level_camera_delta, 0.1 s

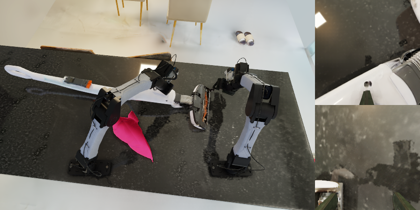R 386 945 656, -32 87 37, 91 39 -12, 70. L 66 876 611, 34 86 37, 73 1 -68, 0. Camera 989, 1 87 50, 100 -1 0

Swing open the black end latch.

R488474480500500500499 L494527488493502506500
